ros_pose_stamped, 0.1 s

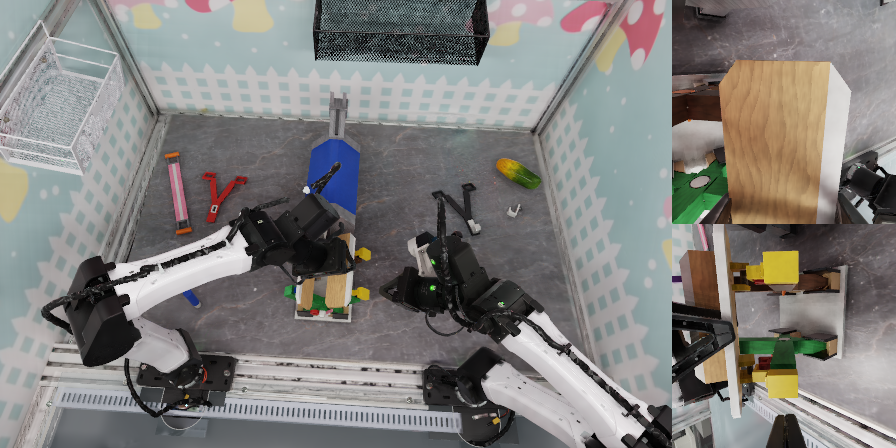R 144 -103 181, 25 69 -68, -3 -70 -71, 0. L 193 -9 168, 15 -53 -84, -3 -85 53, 55. Camera -145 -12 944, 49 2 -87, 6 -100 1
right_pose: {position: {x: 0.1437, y: -0.1030, z: 0.1814}, orientation: {x: -0.916, y: 0.061, z: -0.110, w: 0.381}}
right_gripper: {position: 0.0000}
left_pose: {position: {x: 0.1934, y: -0.0085, z: 0.1678}, orientation: {x: 0.958, y: 0.004, z: 0.075, w: 0.275}}
left_gripper: {position: 0.0553}

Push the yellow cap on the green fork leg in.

right_pose: {position: {x: 0.1438, y: -0.1030, z: 0.1814}, orientation: {x: -0.916, y: 0.061, z: -0.110, w: 0.381}}
left_pose: {position: {x: 0.1946, y: -0.0123, z: 0.1647}, orientation: {x: 0.958, y: 0.004, z: 0.078, w: 0.275}}
left_gripper: {position: 0.0139}
